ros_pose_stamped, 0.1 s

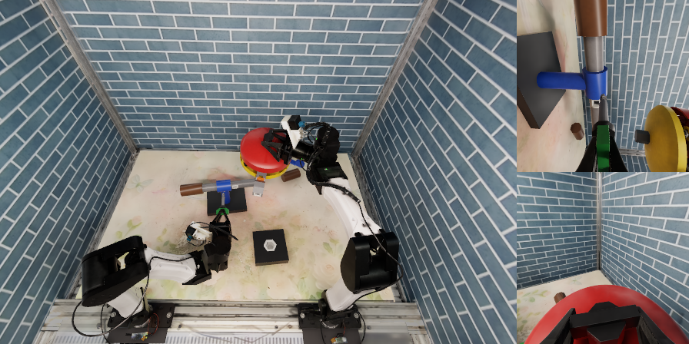R 436 -102 391, 47 88 1, 88 -47 5, 54. L 293 57 159, 100 4 -8, 8 2 100, 9. Camera -108 -59 899, 63 -1 -78, 0 -100 2
right_pose: {position: {x: 0.4359, y: -0.1023, z: 0.3907}, orientation: {x: -0.594, y: -0.376, z: -0.618, w: 0.351}}
right_gripper: {position: 0.0539}
left_pose: {position: {x: 0.2933, y: 0.0568, z: 0.1591}, orientation: {x: 0.506, y: 0.533, z: 0.484, w: 0.474}}
left_gripper: {position: 0.0086}

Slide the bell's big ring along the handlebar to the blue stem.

right_pose: {position: {x: 0.4713, y: -0.1010, z: 0.3616}, orientation: {x: -0.601, y: -0.405, z: -0.567, w: 0.391}}
right_gripper: {position: 0.0426}
left_pose: {position: {x: 0.2804, y: 0.0331, z: 0.1457}, orientation: {x: 0.447, y: 0.570, z: 0.481, w: 0.494}}
left_gripper: {position: 0.0000}
